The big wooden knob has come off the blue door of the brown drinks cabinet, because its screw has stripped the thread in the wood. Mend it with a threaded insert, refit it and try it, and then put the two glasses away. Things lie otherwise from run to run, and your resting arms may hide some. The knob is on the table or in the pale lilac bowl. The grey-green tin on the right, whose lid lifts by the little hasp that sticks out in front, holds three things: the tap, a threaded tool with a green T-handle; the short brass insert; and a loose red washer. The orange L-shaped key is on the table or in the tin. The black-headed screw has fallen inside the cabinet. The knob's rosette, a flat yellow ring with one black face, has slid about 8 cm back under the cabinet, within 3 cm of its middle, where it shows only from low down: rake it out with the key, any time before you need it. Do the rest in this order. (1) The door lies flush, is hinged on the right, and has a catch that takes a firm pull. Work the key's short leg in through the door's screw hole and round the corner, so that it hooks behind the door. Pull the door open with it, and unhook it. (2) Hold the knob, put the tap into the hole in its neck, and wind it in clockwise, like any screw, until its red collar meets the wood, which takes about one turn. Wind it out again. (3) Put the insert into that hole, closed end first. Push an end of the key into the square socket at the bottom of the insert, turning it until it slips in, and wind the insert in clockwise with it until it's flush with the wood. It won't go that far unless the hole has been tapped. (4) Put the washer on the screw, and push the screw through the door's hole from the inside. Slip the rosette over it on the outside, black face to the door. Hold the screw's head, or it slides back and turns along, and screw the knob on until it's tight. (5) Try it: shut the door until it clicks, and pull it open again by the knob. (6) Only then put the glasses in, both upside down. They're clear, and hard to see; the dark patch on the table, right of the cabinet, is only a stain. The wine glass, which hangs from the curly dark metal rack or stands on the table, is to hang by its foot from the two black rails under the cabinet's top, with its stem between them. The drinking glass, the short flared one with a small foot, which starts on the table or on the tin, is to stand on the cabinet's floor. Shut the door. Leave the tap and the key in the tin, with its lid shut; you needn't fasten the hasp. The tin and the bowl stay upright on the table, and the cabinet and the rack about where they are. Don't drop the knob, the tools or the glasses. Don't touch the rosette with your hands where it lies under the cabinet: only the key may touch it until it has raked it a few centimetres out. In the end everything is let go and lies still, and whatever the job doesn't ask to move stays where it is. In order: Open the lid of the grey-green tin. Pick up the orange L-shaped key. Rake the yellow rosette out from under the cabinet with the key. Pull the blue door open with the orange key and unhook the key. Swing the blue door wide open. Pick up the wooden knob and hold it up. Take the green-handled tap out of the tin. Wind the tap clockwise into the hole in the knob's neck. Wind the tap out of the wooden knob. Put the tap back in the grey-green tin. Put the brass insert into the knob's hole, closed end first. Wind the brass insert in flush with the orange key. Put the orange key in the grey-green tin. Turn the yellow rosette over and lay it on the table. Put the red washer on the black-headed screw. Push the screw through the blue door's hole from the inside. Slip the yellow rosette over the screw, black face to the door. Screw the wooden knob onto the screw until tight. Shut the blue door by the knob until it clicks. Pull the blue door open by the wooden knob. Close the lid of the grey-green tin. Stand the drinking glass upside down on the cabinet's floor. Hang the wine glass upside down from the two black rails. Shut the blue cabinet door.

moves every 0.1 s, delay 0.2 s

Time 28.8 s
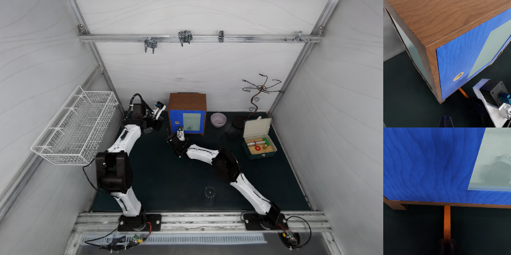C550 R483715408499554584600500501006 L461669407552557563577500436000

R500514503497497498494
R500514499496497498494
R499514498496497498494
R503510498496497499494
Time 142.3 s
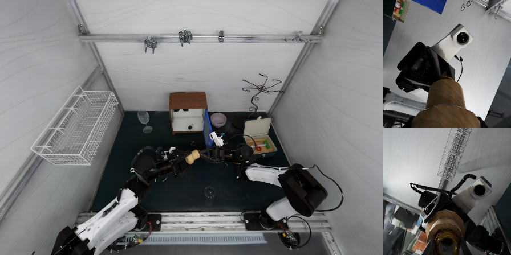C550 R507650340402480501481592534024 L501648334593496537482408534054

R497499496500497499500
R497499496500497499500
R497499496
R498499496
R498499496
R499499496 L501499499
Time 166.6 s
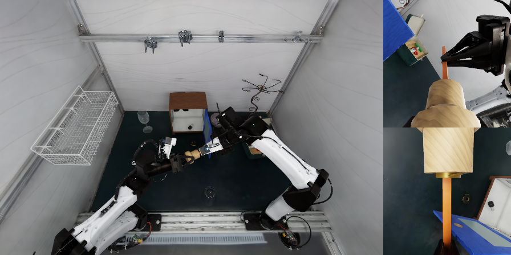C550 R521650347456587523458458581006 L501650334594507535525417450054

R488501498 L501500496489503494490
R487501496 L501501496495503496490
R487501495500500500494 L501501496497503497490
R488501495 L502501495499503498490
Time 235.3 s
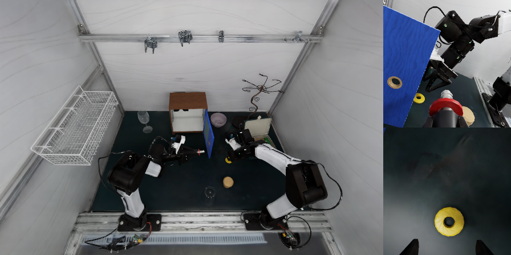C550 R560706367477592533587504550057 L507675356599494512508454412024

R497499505504498500500 L494519528430505494490
R497499504503498500500 L496519529429503494490
R497499503 L498519529428501494490
R497498503 L503515526430500494490
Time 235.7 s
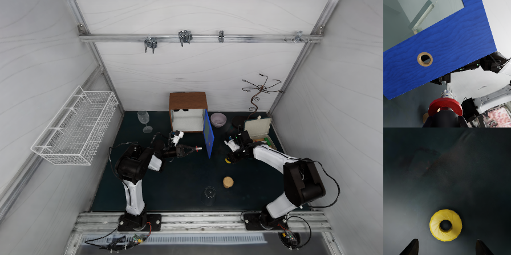C550 R560708367478592534585501552057 L505682366599497512502408461024

R497498503 L507512524433499494490
R497499502 L517503518453499495490
R497499501 L525495513471499496490
L525493505486501498490
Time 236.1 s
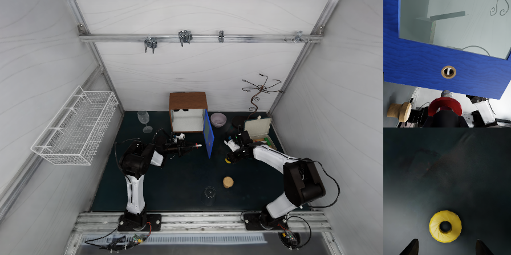C550 R560708368478591534585500553057 L506687373599500513497403524024

L521494500493502499490
L511498501496501500490
L505499503
L503498504
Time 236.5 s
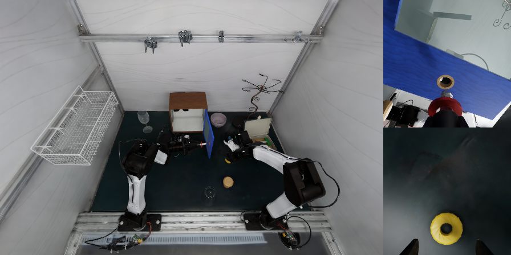C550 R559708368478591535584500554057 L512686374599500512495409541024

L503498503
L503498503
L503498503
L503498502
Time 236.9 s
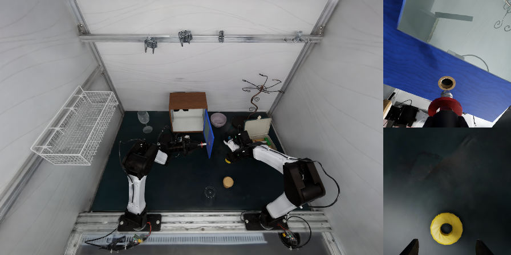C550 R559708368478591535584500554057 L513686374599501512495409542024

L502499501
hold
hold
hold
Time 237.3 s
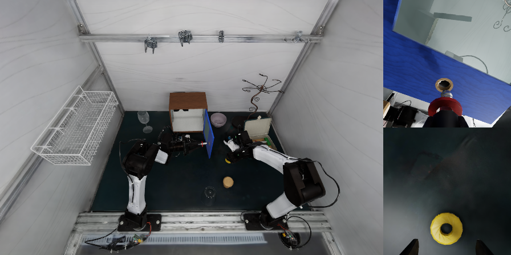C550 R559708368478591535584500554057 L513685375599501512495409542024

hold
L503501502
L507502503501499500490
L509502502
L508502499
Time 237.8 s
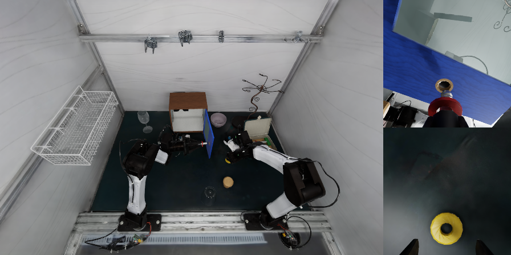C550 R559708368478591535584500554057 L514685375599501512495409542024

L505501499
hold
hold
hold
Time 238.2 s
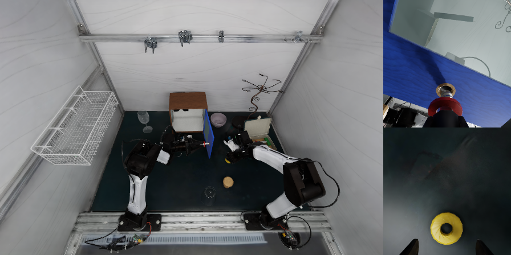C550 R559708368478591535584500554057 L516686375599501512495409542024

hold
hold
R499510502 L501501501
R498519504502500501500 L503501502501498500490
R498524503 L505500502
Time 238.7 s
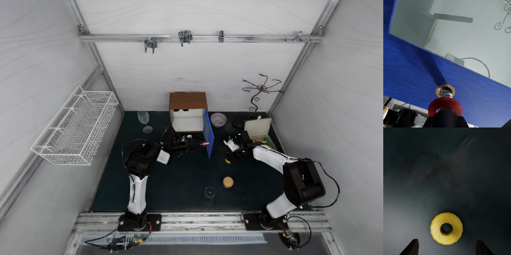C550 R559708368478591535584500554057 L516686375599501513495409542024

R498522503502500500500 L506499502501498499490
R497514506 L507500502500498500490
R498510508503500501500 L507500502
R499508506 L507500502
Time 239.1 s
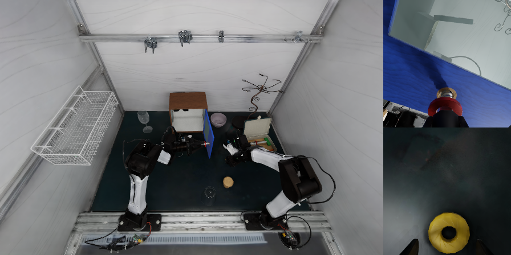C550 R559716366478592533584500554057 L518686375599501514495409542024

R500508504501501500500 L508500502
R500505504 L508500502502499500490
R501504503 L508500502505499500490
R501504501 L508500502517499502490
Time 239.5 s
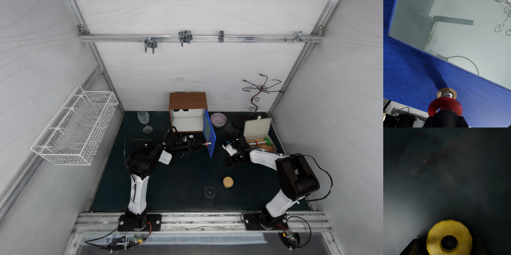C550 R559718367478591535584500554057 L520686376599501515494409542024

R501504501 L507499502528499505490
R501504500 L506499502545499508490
R502504500 L507499502557498510490
R502504499 L508499502568498511490
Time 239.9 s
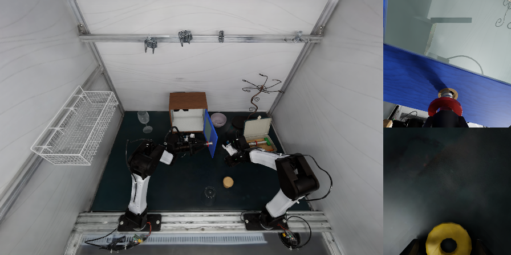C550 R558718368477591536584500554057 L521687376599501515497404527024

R502504499 L509499503574498512490
R502504498498501500492 L509499503577497513490
R502504498498501500492 L509499503579497514490
R503504498498501499484 L508500503579497514490
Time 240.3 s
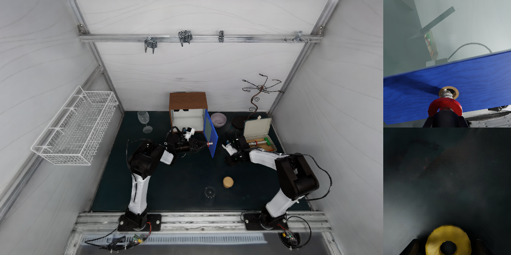C550 R558718368477590536584500554055 L522687376599501515506406466024

R503504497498501499484 L508500503579497514490
R503504497498500499484 L508500503579497514490
R503503497498500498484 L507502503578497515490
R503485496498500498492 L504502503578498515490
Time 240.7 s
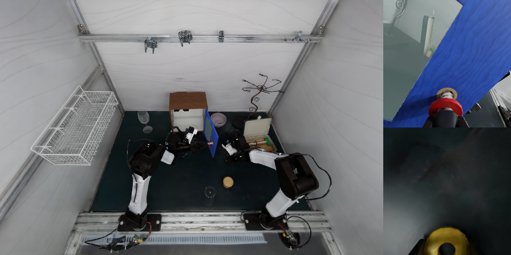C550 R558718369476590536584501554044 L524686376599500517515456412024

R503466495498500499492 L503501503578498515490
R503465497499500499492 L503501503578498516490
R500466501 L504501503577497516490
R497472506505499502490 L504500503577497516490
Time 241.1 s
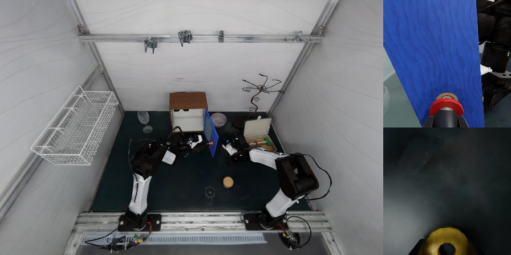C550 R559717367479592532584501554044 L525686377598500518517531406024

R495476508505499503490 L504500503577497516490
R495476510507499503490 L504500503576497516490
R494476512508499503490 L504499503575497516490
R493475513508499504490 L503499502570497515490
